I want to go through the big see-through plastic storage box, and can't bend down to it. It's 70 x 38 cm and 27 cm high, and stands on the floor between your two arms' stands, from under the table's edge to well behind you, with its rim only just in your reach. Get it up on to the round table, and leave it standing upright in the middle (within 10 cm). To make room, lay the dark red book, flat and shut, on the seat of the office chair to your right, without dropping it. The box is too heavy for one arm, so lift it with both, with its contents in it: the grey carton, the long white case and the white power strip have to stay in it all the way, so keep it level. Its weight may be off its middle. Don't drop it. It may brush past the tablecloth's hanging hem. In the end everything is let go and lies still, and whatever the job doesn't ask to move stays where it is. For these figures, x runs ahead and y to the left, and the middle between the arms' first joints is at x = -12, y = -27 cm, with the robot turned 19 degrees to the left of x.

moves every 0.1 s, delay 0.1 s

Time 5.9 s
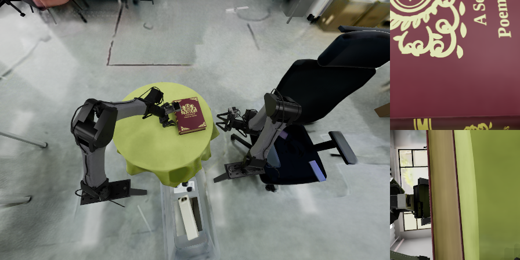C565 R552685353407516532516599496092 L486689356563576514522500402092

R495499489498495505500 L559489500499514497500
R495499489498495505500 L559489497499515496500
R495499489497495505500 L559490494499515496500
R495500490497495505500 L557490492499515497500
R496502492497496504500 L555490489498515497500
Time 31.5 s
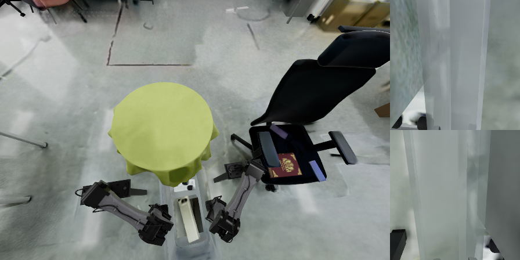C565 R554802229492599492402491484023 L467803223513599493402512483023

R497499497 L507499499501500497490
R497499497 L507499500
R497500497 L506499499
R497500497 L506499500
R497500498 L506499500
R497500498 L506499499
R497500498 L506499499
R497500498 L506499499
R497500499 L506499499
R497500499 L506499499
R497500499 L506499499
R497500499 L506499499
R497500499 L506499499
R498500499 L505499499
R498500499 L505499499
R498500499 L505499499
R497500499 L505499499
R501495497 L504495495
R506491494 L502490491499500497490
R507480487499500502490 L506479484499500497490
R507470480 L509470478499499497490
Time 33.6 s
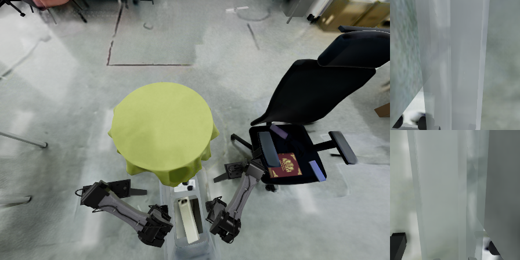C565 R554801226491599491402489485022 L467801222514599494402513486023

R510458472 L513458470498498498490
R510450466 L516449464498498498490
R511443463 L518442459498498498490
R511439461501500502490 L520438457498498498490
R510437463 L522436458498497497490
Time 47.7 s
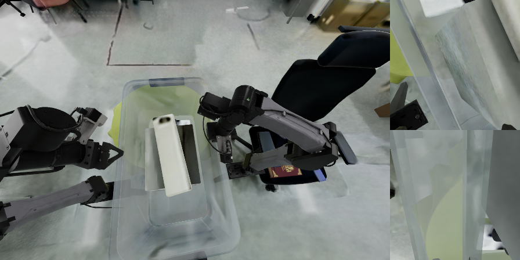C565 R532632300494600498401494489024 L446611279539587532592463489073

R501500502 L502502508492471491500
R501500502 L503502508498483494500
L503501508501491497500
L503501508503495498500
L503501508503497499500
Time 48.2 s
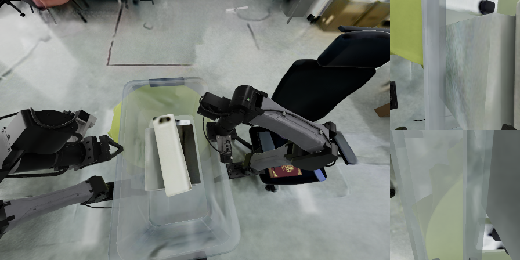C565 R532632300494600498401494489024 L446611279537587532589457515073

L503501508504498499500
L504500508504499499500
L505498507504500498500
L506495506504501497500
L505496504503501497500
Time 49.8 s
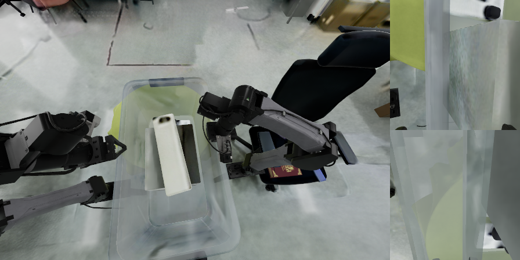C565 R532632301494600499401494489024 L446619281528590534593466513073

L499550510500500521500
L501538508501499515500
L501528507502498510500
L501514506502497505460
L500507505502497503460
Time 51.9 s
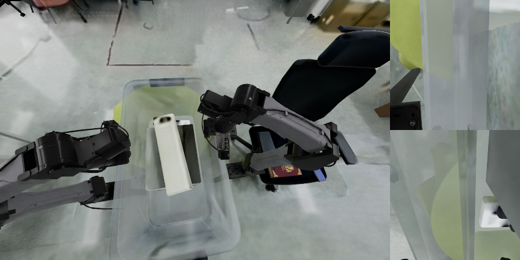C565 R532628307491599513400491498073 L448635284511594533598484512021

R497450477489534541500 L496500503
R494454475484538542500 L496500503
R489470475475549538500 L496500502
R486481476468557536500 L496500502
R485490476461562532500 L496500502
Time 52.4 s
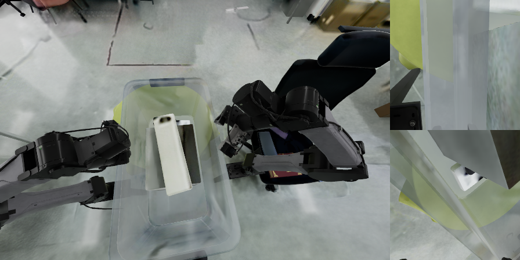C565 R536611306459587528429450550073 L448635284511594533598484512021

R487497478455565530500 L496500502
R490502480451567529500 L496500502
R490503479450568529500 L496500501
R490504477449567529500 L497500501
R491504477449566529500 L497500501
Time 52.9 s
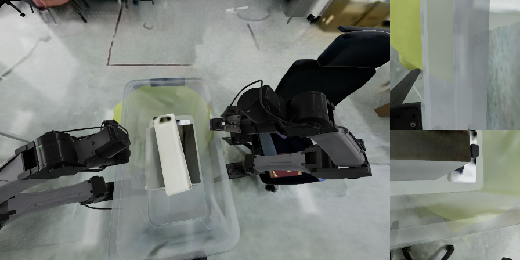C565 R536609304456584531513471595073 L448635284511594533598484511021

R492506477449567528500 L497500501
R492507477450567527500 L497500501
R492508477451565525500 L497500501
R493510478453563522500 L497500501
R494511479460549517500 L497500500
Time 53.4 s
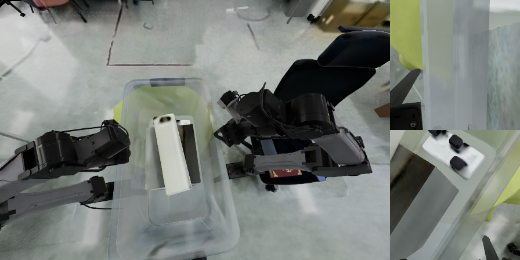C565 R536610302455583532579520557073 L448635284511594533598484511021

R494511479467536513500 L497500500
R495517480477520504500 L497500500
R496524480484509497500 L497500500
R495541481490502486500 L497500500
R497557482494499477500 L497500500
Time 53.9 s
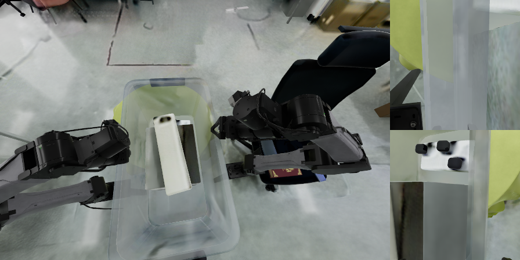C565 R534612301459585534591539512073 L448635284511594533598484511021

R499566483494498475500 L497500500
R501565484494498478500 L497500500
R503554485493498484500 L497500500
R501541484493497491500 L497500500
R498528484492497495460 L497500500
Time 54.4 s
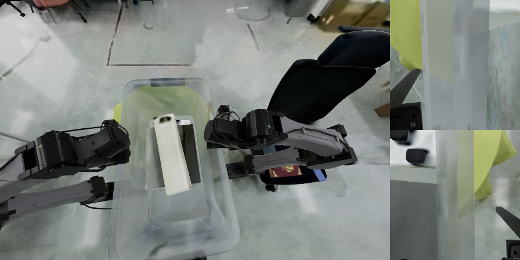C565 R534630300482591537598515510073 L448635284511594533598484511021

R498522484491496496460 L497500500
R499517483490496497460 L497500500
R501516483490496497466 L497500500
R499516482489496498474 L498500500
R497516482489496499478 L498500500
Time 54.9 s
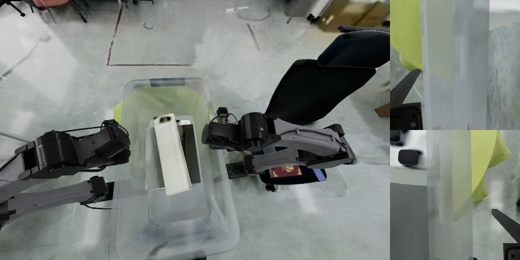C565 R534632301485591539599512510023 L448635284511594533598484511021

R497515482489496499478 L498500500
R497515482489496499478 L498500500
R497515483489496499490 L498500500
R497515483489496499490 L498500500
R497515482489496498490 L498500500
R497515482489497498490 L498500500
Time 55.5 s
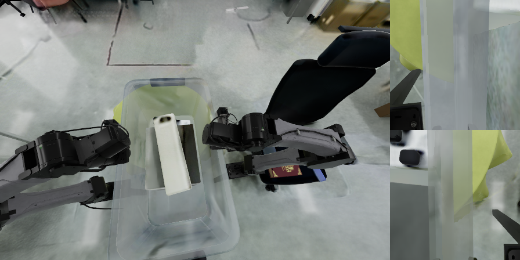C565 R534632301484591539599512511023 L448635284511594533598485511021

R497515483489497498490 L498500500
R497515483489497498490 L498500500
R497515483489497498490 L498500500
R497515483489497498490
R497515482489497498490
R497515482489497498490
R497515483489497498490
R497515483489497498490
R497515483489497498490
R497515483489497498490
R497515482489497498490
R497515483489497498490
R497515483489497498490
R500500500500500500490 L500500500
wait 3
R499496501501500502490 L501496502502500499490
R498491504503501504490 L501492504503499497490
R495472508506502510490 L504475509508499493490
R492454513509503516490 L507457513513498488490
R492445518510502516490 L504449517513498488490
R493438522510502515490 L505447520512498487490
R491442538510502513490 L502455536513498486490
R489448552510501512490 L500464550513498486490
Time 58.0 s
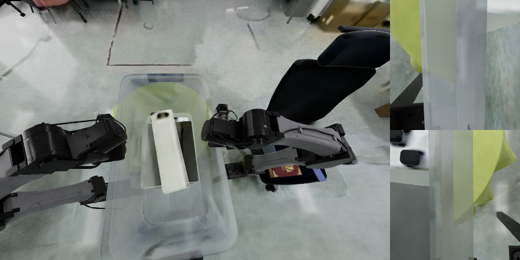C565 R531626304482589541598515511023 L444627288506593535599490511022

R486454565510501512490 L498471562513499486490
R485455570511500512490 L497471569514499487490
R484452573513500512490 L496469573516500488490
R484447575516500512490 L495465577519500489490
R483443577518501513490 L494462580521500490490
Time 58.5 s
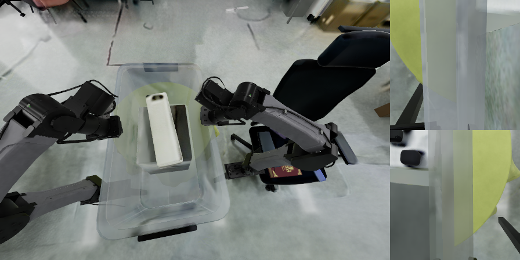C565 R525627323482591536598515512023 L438628306506595531599490513022

R482440579520501513490 L493459582523500491490
R482437581521500513490 L492457584525500491490
R482434582523500513490 L492455585526500491490
R483432579523500513490 L493453583527500492490
R486430574524501513490 L494451580528500492490
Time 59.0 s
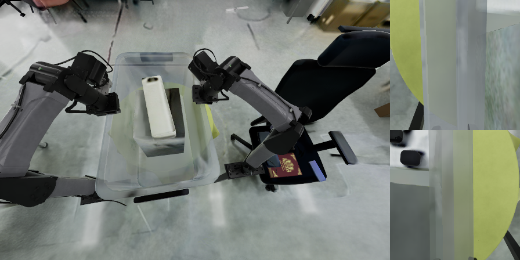C565 R516628350481592533598515513023 L430628331506596528598490515022

R491432561524501513490 L499454568528500492490
R495435547524502513490 L503458557528501492490
R502442529522502513490 L508467539525501492490
R505447519521502512490 L509474528523501493490
R504470516515501508490 L508489523518500494490
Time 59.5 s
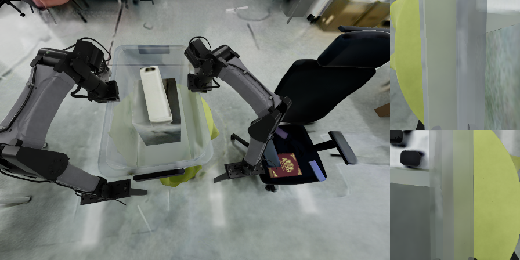C565 R513629361481592535598515514023 L427630342506596529598490515022

R502493514509500503490 L508507520511500495490
R502502511505500501490 L508511517507500495490
R503510508501500499490 L508512515505500495490
R504507507 L509506515506500495490
R504507507 L509506515506499495490
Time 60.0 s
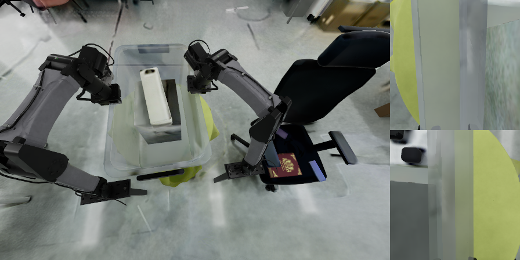C565 R513632362481591537598514515022 L427635342505596528598491515023

R504506507 L509506515506500495490
R504507507 L509506515506500495490
R504506507 L509506515506500495490
R504507507 L509506515506500495490
R504507507 L509505515506499495490
R505506508 L509505515506499495490
R504506507 L509505515506500495490
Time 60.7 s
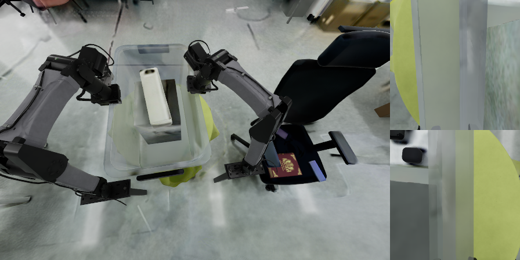C565 R513632362481591537598514515022 L427635342505596528598490515023

R504506507 L509504515506500495490
R504506507 L509504515506499495490
R504506507 L509504515506499495490
R504506507 L509505515506500495490
R504506507500501499540 L509505515506500495540
R504506507500501499540 L509505515506499495540
R504506506500500499535 L511503515506500494534
R497504499498498501505 L522492521510501487505
R492497493497496503500 L523484521512502485500
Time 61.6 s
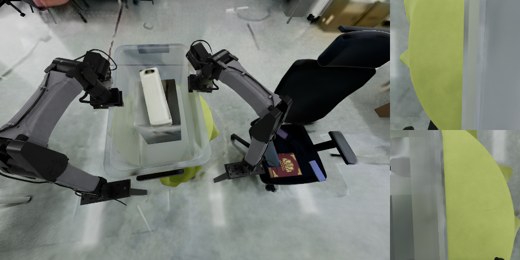C565 R516633366486590541599511511064 L423639340496597524599500517064

R492491491497496504500 L523479519512502485500
R492474489496495507500 L521464517515501484500
R491458487496495509500 L520449515518501482500
R501447480499493508500 L517433511522501481500
R513448470500490504500 L515423505524502481500
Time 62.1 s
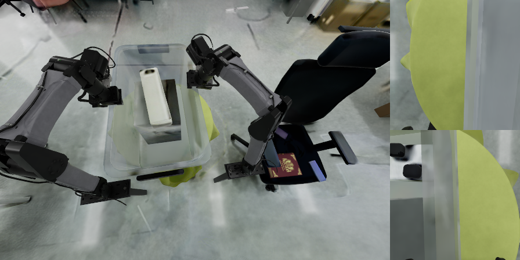C565 R513623367478587544598518513064 L422635342497596529598498518064

R535458458504486496500 L511419490526510488500
R552452451510482493500 L509419479527517495500
R558449451514481493500 L506427473526522501500
R557452457516482492500 L503434474526524505500
R542469470512486492500 L505448484522521504500
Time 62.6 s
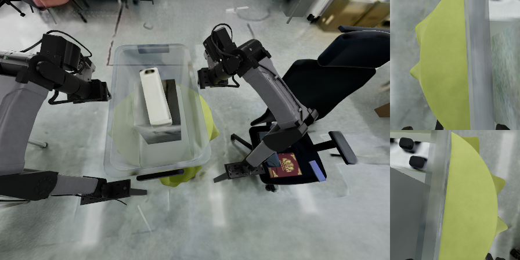C565 R528608355476583551595509530064 L419614333499588547600498506064

R529485478507489492500 L507460492518518502500
R516494485503492494500 L511473500513513498500
R510497488501494496500 L513479505511510495500
R508494488500496499500 L515479506511508493500
R507492488500497500500 L516479507512507492500
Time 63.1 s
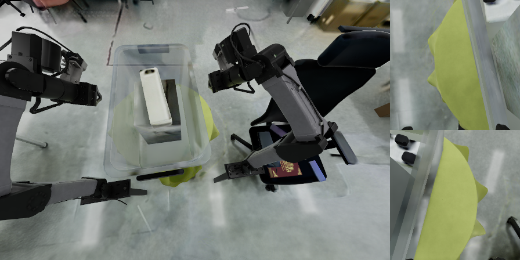C565 R534607352478581554593500538064 L416610329496585552600507496064

R507492488 L516479507512507491500
R507492488 L516479507512507491500
R506492489 L516480507511507491500
R504494491 L516482509510506491500
R501497494 L514487510508505492500
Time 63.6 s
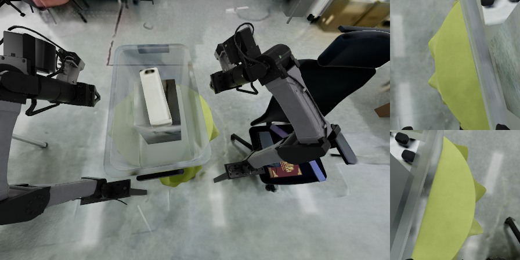C565 R536605350478581555592499539064 L416607328498583555600506494064

R499499497 L512491511506504494500
R498499499 L508493508504503496500
R497499500 L505495505503501497500
R498498501 L503497502
R498498501 L501498501
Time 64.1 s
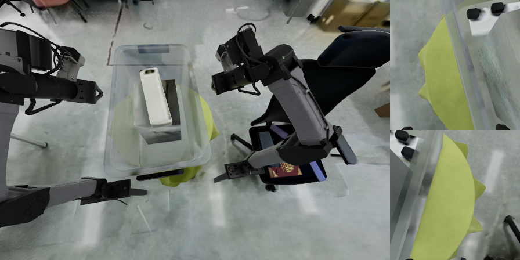C565 R536605349478581554592499539064 L420605331506580560600500490064

R498498501
R499498501
R499499501
hold
hold
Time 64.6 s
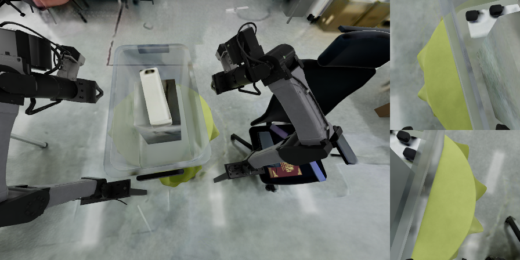C565 R536604349477581554592499540064 L420605331506580560600500490064

hold
hold
hold
hold
hold
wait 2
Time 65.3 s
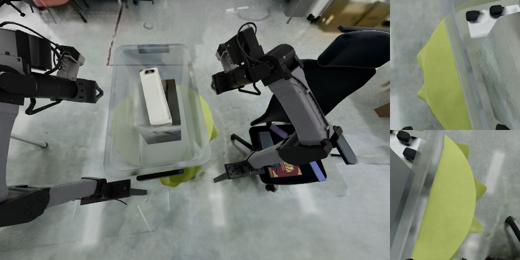C565 R536604349477581554592499540064 L420605331506580560600500491064

hold
hold
hold
hold
hold
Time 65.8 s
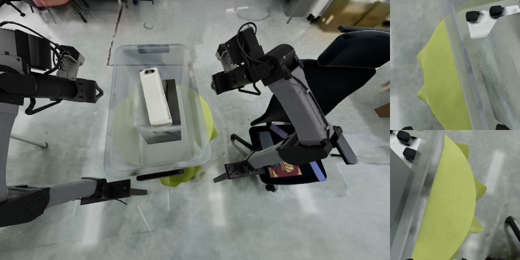C565 R536604349477581554592499540064 L420605331506580560600500491064

done
